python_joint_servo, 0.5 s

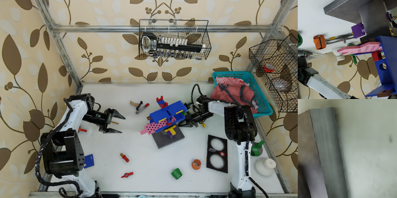R joints 8 134 91 -46 -55 1, 400 -108 11, -12 82 -56, 7 -55 -83, 0. L joints 7 98 78 -80 57 -60, 295 200 186, 1 -83 -55, 95 -17 26, 64. Camera -120 54 893, 63 2 -78, 1 -100 -2
right.servo_j([0.135, 2.338, 1.580, -0.802, -0.966, 0.015])
right.gripper.move(0.000)
left.servo_j([0.124, 1.706, 1.357, -1.401, 0.987, -1.048])
left.gripper.move(0.064)

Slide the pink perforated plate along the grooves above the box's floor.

right.servo_j([0.226, 2.290, 1.503, -0.741, -1.024, 0.094])
left.gripper.move(0.063)
